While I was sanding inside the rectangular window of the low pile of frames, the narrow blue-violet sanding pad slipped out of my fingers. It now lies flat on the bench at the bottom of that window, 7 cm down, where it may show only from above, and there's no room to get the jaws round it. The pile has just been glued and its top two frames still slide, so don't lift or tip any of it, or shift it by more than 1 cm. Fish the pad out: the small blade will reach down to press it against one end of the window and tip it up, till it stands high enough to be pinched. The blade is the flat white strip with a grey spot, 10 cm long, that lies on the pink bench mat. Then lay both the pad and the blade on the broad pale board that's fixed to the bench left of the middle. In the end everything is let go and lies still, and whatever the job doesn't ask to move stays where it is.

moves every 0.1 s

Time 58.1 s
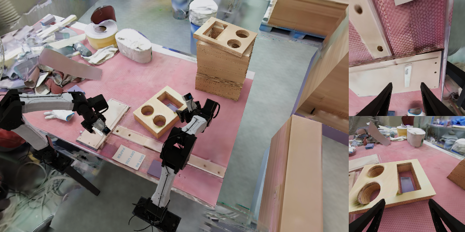C556 R508723415446545571580502560086 L395739390502600502439503420057

R500498501 L493502494498501503500
L494501494498501503500
L494501494498501503500
L494501495498501503500
L494501495498501503500
L493501496498501503500
L493501496498500503500
L494501496498500503500
L494501496498500503500
L493501496498500503500
L494501496498500503500
L495504495498501503500
L496506495498501503500
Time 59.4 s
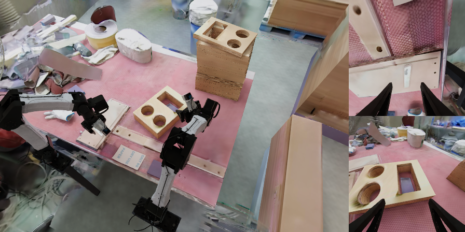C556 R508723415446544571580501560086 L395739389502600502439503421057

L497509495498501503500
L498510495498501502500
L499509496
L501509497499500501495
L502509497499501501495
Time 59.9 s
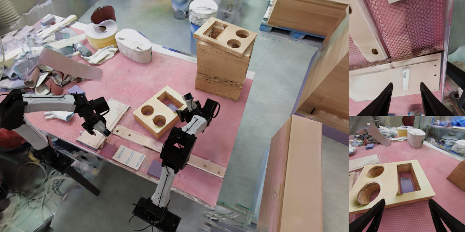C556 R508723415446544571580501560086 L395742388501600501438501422054

L502509497
L500509497
L500510497
L499508497
L499508497
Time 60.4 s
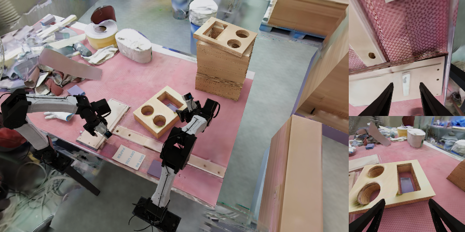C556 R508723415446544571580501560086 L396745388501600501437501422053

L499508498
L498510498
L498511498
L498511498
L499511498
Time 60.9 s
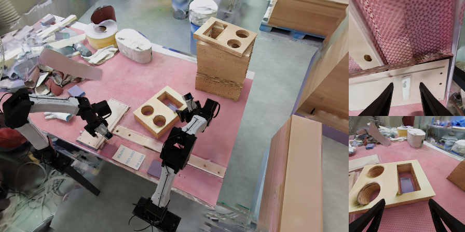C556 R508723415446544571580501560086 L396748388500600501437501422053

L499511498
L499511498
L499511498
L499510498
L500500500500500500500
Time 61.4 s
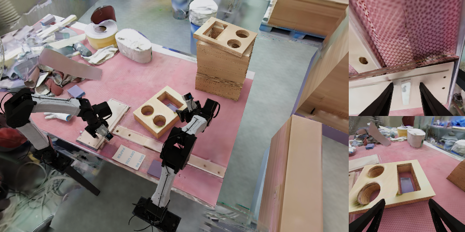C556 R508723415446544571580501560086 L396750388500600501437501422053

L500500500
L500499500
hold
L501500500500500500460
L501501501500500499460
L501501500500500500466
L500501500500500500483
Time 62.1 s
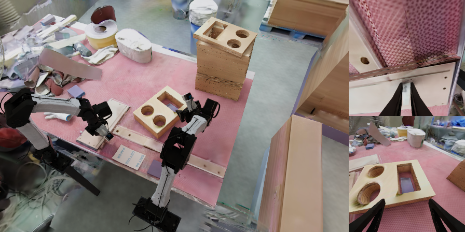C556 R508723415446544571580501560086 L396750388501600501437502422017

L500494500500500500484
L499487499500500500484
L499475499
L500464500
L501457500
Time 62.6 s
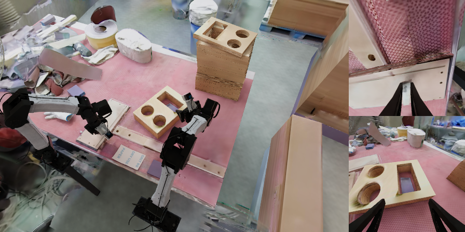C556 R508723415446544571580501560086 L397745389502600502437503422017

L498458498
L494471496
L492483495498500503490
L492491495498500503490
L495492497
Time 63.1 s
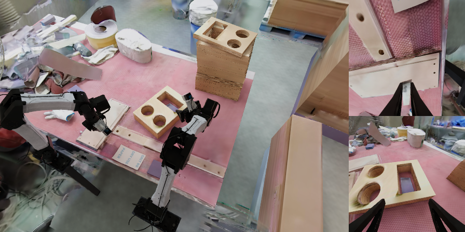C556 R508723415446544571580501560086 L397738388501600501437502422017

L497492498
L498492499
L499492499
L499492499
L500492499
L500492500
L500492500
L500492500
L499492499
L499492499
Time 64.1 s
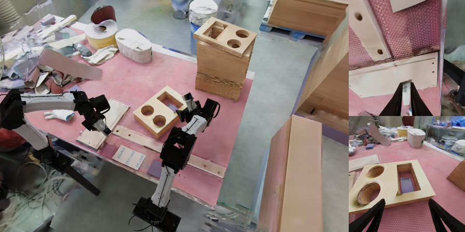C556 R508723415446544571580501560086 L396737388500600501437501422017

L499494499
L500494499
L500494500
L500494500
L500494500
L500494500
L500494500
L500495500
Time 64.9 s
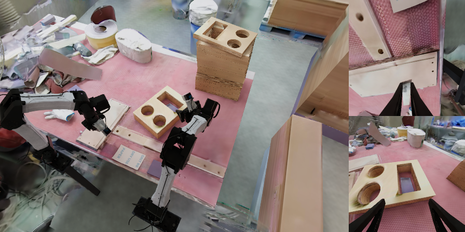C556 R508723415446544571580501560086 L396737388500600501437501422017

L499497499
L499498499
hold
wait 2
L504496502500498498490
L507491504500496496490
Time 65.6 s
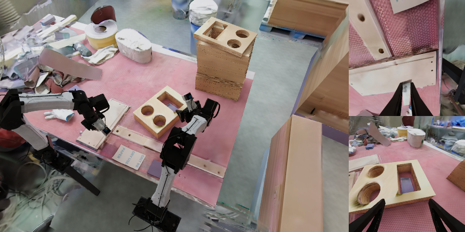C556 R508723415446544571580501560086 L396736388501600501437501422017

L516480511500491491490
L524471515500487487490
L532466520500483484490
L535466522499481482490
L536472522498480483490
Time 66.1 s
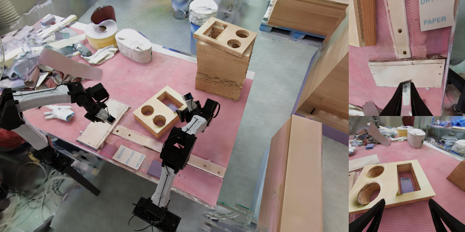C556 R508723415446544571580501560086 L407723395517598506450514414017

L537479522497481484490
L532488519497484487490
L534491521496484487490
L537490524497484486490
L536489524498485486490
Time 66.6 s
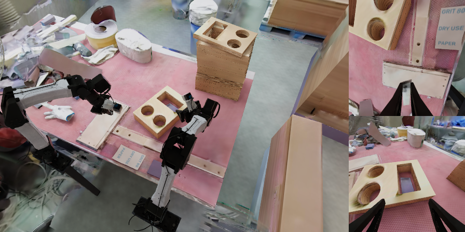C556 R508723415446544571580501560086 L417715401530595510470519407017

L538487526499485484490
L539487527499484484490
L537488526499485485490
L540487528499485484490
L541485529499484483490
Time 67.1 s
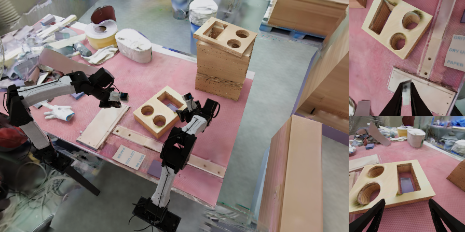C556 R508723415446544571580501560086 L428709408542589516489523403017

L538487528499486484490
L540485529500485483490
L542484530500484483490
L539485529500485484490
L541484531501485484490
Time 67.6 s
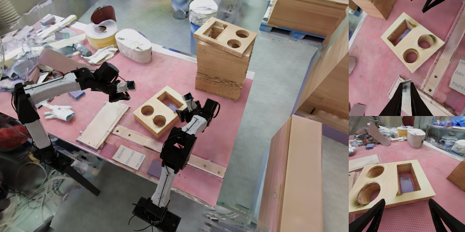C556 R508723415446544571580501560086 L439703416553582523509522403017

L541484532501484483490
L538486530502485485490
L540489533502484484490
L544492533502483483490
L542494530503485484490
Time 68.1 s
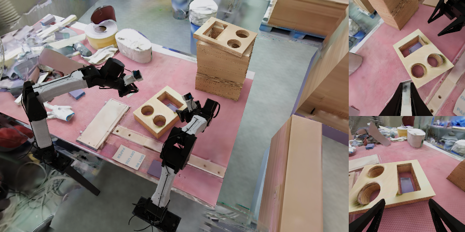C556 R508723415446544571580501560086 L451698425559573534529519406017

L543498531503485484490
L545499533503484482490
L542498532504485483490
L544499533504484482490
L545498534504483481490
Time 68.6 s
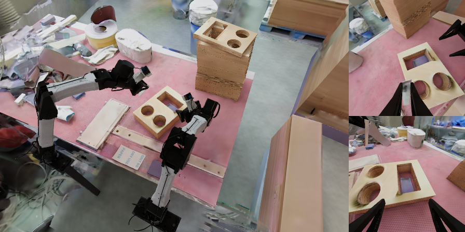C556 R508723415446544571580501560086 L463700434563565544546515412017

L542496532504485482490
L542497533504484482490
L543498534504483481490
L539498531504484482490
L537504528503485483490
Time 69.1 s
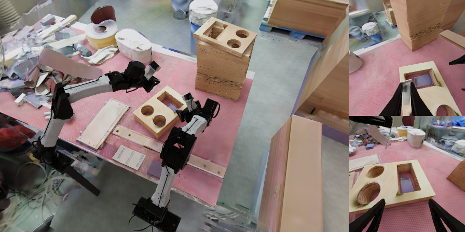C556 R508723415446544571580501560086 L477700443564553556562508422017

L532508526503486485490
L529507524503487486490
L521512519503490489490
L515515514502493491490
L512514511503495492490
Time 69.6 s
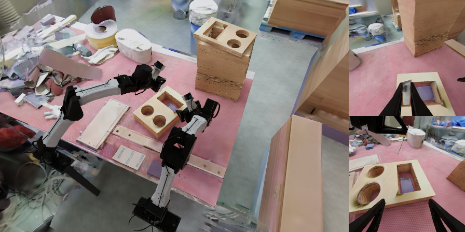C556 R508723415446544571580501560086 L483704448562548562570503428017

L511515510503495493490
L510520509502496495490
L509522507502497496490
L508524506501497497490
L508524505501498497490
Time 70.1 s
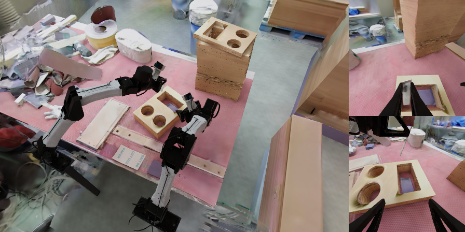C556 R508723415446544571580501560086 L484705449562544564571501430017

L508523505502498497490
L507522505502498497490
L507519504502498498490
L507515505502498497490
L507512505502498497490
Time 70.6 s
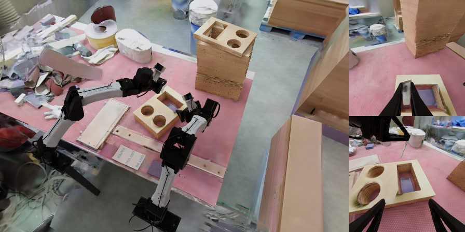C556 R508723415446544571580501560086 L484707449562544564572500430017

L507513505502498497490
L507514504502498498490
L507514504502498498490
L507514504502498498490
L507514504501498498490
L507514505501498498490
L506512504
